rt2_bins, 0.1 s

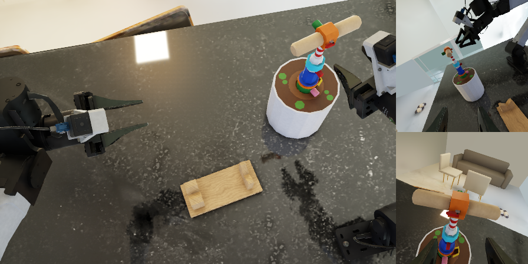R 283 -296 325, 96 21 -21, 25 -94 23, 55. L 272 87 350, -1 -99 -10, -90 5 -44, 35. Camera 5 8 844, 39 -2 -92, -24 -97 -8

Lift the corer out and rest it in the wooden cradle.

0 130 131 115 134 119 127 101 128 128 128 128 128 128 157
